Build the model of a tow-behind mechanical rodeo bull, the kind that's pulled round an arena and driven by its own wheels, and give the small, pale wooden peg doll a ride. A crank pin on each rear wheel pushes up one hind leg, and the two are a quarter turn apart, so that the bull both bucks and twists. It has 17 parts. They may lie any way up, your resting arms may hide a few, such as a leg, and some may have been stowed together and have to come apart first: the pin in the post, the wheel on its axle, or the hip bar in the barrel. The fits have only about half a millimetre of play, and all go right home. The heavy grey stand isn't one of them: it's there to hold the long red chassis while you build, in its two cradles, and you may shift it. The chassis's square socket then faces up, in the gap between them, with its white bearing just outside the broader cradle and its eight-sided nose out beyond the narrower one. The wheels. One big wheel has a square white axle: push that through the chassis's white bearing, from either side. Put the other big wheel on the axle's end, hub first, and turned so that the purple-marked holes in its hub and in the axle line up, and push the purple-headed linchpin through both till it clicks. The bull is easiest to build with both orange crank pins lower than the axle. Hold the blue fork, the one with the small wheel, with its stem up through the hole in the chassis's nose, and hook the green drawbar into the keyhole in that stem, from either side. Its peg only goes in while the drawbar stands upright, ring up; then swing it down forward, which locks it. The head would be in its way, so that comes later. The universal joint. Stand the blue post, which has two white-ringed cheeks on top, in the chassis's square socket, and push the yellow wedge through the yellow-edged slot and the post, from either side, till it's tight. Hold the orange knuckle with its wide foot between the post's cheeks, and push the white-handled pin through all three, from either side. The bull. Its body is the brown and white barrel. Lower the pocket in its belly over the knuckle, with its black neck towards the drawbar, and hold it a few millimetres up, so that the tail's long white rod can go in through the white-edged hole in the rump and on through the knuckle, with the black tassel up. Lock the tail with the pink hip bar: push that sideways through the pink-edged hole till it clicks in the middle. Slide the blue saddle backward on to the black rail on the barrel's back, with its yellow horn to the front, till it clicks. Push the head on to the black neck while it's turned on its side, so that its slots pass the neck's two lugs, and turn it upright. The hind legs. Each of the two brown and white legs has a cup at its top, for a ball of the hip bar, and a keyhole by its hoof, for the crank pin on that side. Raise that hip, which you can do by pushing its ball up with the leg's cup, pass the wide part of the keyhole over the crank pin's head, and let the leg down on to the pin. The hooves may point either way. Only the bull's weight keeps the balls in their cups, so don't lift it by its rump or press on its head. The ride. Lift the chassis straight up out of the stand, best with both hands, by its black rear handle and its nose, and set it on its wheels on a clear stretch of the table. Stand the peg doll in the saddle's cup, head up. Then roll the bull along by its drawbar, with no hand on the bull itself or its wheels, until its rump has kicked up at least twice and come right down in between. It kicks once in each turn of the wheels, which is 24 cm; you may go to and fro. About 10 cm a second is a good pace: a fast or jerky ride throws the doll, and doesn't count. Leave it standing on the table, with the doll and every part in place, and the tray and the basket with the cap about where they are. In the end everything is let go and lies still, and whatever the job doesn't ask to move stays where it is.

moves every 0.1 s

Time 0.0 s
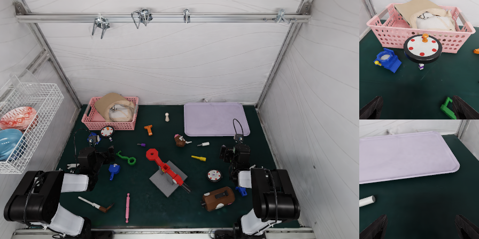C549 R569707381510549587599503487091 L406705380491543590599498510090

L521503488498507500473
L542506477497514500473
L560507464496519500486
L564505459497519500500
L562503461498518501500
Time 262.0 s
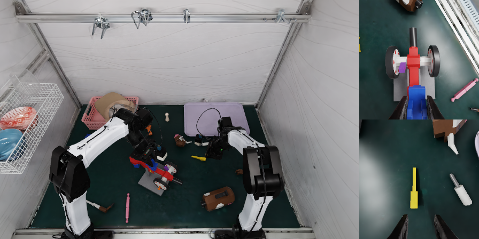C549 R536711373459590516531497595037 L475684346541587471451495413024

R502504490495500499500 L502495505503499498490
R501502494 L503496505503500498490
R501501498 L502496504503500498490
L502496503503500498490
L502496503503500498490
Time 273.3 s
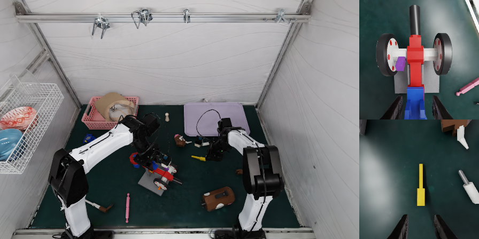C549 R536711371460591513531500595037 L474691347527595485452499412038

L487468496496501502500
L491479502499500500500
L489490510499486506500
L485492519498473511500
L484494535500460513507
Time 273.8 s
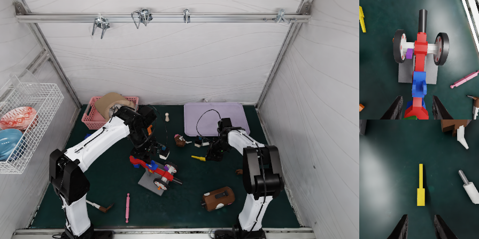C549 R536711371460591513531500595037 L472681351527596488464498407039

L484499545503452513507
L484503542502453513500
L484503539502455512500
L487500541504457509500
L487500542506457507500
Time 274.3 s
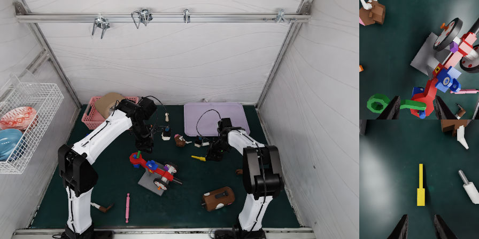C549 R536711371460591513531500595037 L469681366519598501515498401044

L486501542506457506500
L486502542507457505500
L487505543508457504500
L487506544509457503500
L487508545510457502500
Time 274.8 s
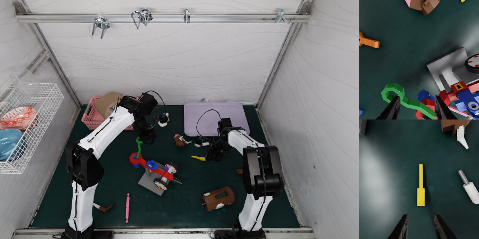C549 R536711371460591513531500595037 L466684378511599513559503420044

L487508548511457502500
L487510549511457501500
L487510550512457500500
L486512549513457499500
L486513548514457498500
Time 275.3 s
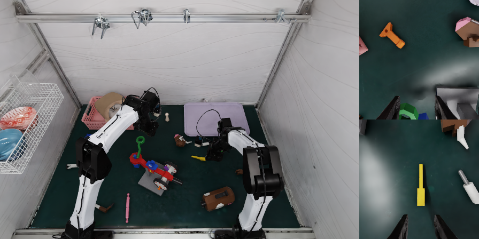C549 R536711371460591513531500595037 L465690392503597524590508456044

L486514549515458497500
L486515549516458497500
L486516549517458496500
L486518548518457495500
L487520546519457494500
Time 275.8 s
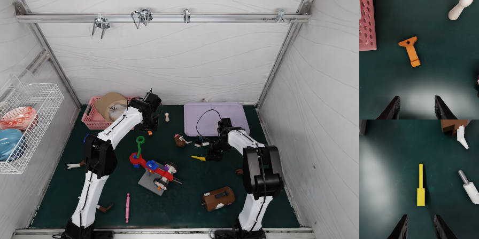C549 R536711371460591513531500595037 L463699405496594533600505497044

L487521546520457494500
L487521538517467496500
L488520530514476498500
L489514519509488501500
L490512511504496504500
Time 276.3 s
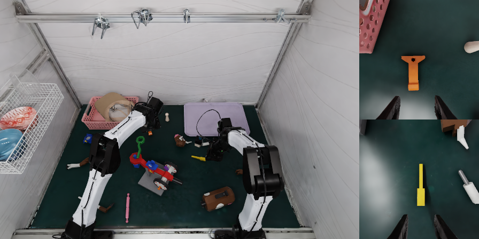C549 R536711371460591513531500595037 L462709414490590542595496530044

L489509507502498505500
L488507505501497505500
L488505505502497505500
L488504505502497505500
L489504505502497505500
L489504505502497505500
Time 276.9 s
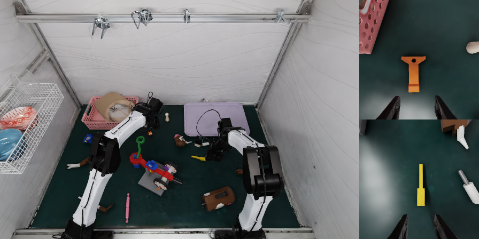C549 R536711371460591513531500595037 L461710414490590542595497530044

L489504505502497505500
L490504505502497504500
L493503504501498503500
L496502502
hold
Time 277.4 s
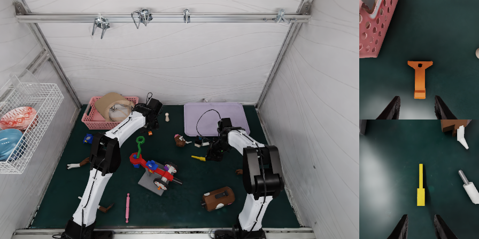C549 R536711371460591513531500595037 L459711415485589542595501533044

L501498501
L502497501
L502497500
L502497500
L502497500
L502497501
L502497500
L502497500
hold
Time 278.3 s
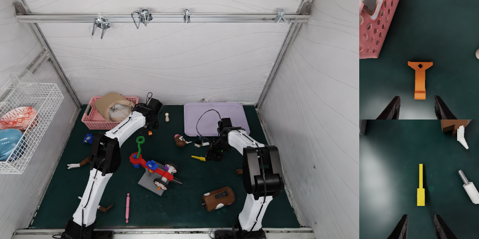C549 R536711371460591513531500595037 L459711416485589543595501533044

hold
R493506510504501500500 L502507506501502500500
R486513519508502500500 L502515512501503499500
R483522517507502500500 L501524515501503499500
R485530510503502500500 L498531516
R493529500499502499500 L496527512
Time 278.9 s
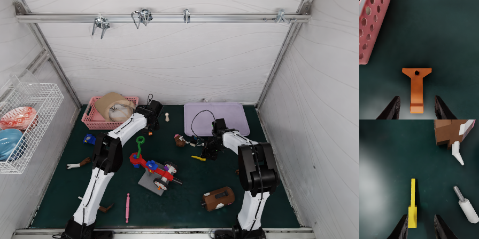C549 R531716376458589518530495595037 L459718419485589543595501531044

R497525495497501499500 L496520510500501499500
R500517492497501499500 L498511506501500499500
R501513490497500499500 L500508503500500499500
R502512490496500498500 L500506502
R502511490496500498500 L500506501
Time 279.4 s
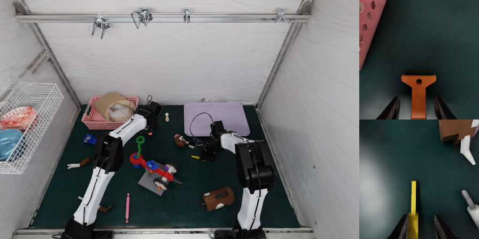C549 R530720376458589517530496595037 L458721420485589543595501532044

R502510491497500499500 L500506501
R502508492497501499500 L500505501
R502508492 L500504501
R502508492 L500504501
R502507493 L500503501
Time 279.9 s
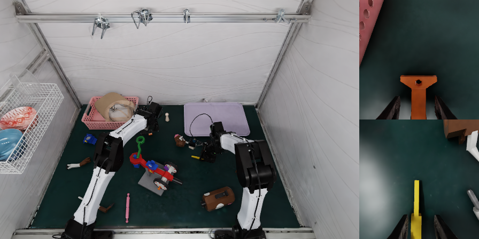C549 R530721375459590516530497595037 L458722420485589543595501532044

R502505495
R501503498
hold
hold
hold
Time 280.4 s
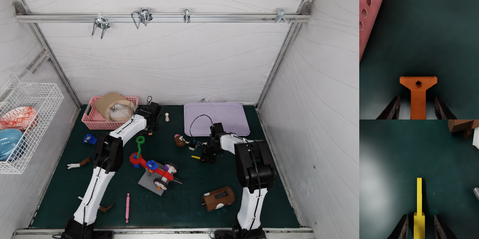C549 R530722374459590515531498595037 L458722420486589543595500532044

R500500499500499500463 L500500500500500501460
R500500499500499500463 L500499500500500501460
R500500499500499500486 L500500500500500501478
R500500499500499500489 L499500499500500501484
R500500499500500500489 L499500498500500501484
R500500499500500500489 L499499498500500501483
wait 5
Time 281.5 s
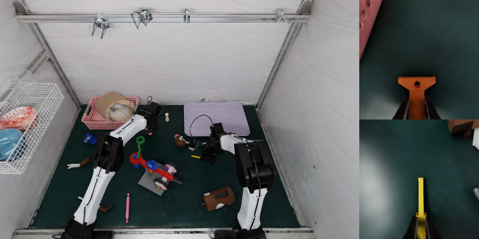C549 R530722374459590515531498595012 L458722421485589543595500532017

L498500499
hold
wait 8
R500492496498500500490 L492481489497496501490
R500486491496500500490 L485462479495492502490
R501481492497501500490 L464455468500477497490
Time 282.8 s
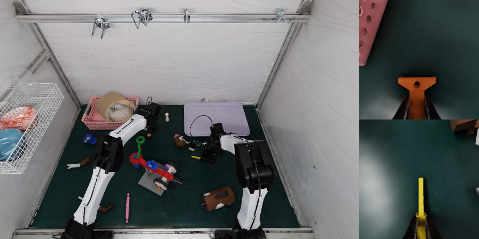C549 R530722372460591513530500595013 L455721416481591538594505535017

R500477496 L448450465508462492490
R499474501 L440455463511460492490
R498472505503502501490 L442461471513464493490
R497469504504502502490 L449474473511468495490
R497465502504503502490 L453484469509471496490
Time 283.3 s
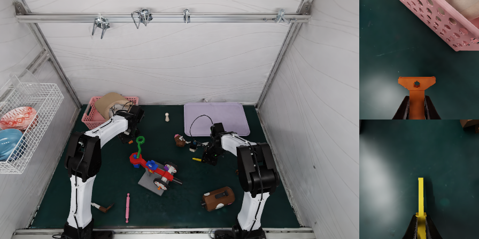C549 R531718368461592510531503595013 L430711396469591527572504569017

R497458493504506502490 L456489467509472496490
R497454484503508502490 L456490466509472497490
R495445467501516502490 L460490464510472498490
R493441454499522502490 L463492462511473499490
R485443455501535503490 L467496456511474499490
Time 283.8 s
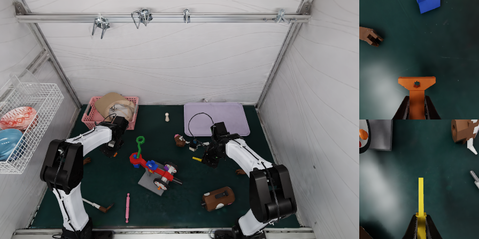C549 R529700357463591519544499590013 L412713375461590517547503588018

R478446463504546505490 L468499453510474500490
R468461478507550508490 L470502454510474500490
R463472491509552510490 L472504455511474501490
R464483494508551508490 L480505468509481501490
R465486493509550507490 L488505482507487501490
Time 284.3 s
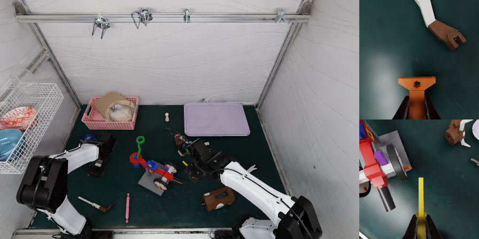C549 R512689341474588539578495562013 L400717352455589508522502598018

R467484491510548507490 L496506501507494500490
R466481490510547507490 L500510509507497499490
R465476490511547507490 L500510511506498499490
R466475487511546507490 L501510511505499499490
R468477484511545506490 L500507507502498499490
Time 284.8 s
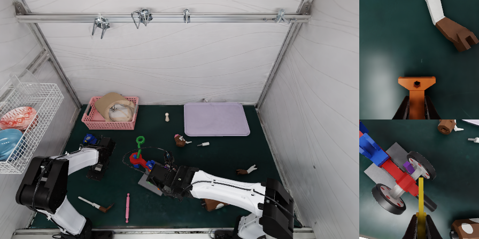C549 R496688331492586551596493527013 L400721352456589511520498598018

R471479482510545505490 L500505503500498500490
R472480480510546504490 L500502502
R473481479510546503490 L500501503
R461496485508546507490 L500501503
R450510491507545511490 L500501503
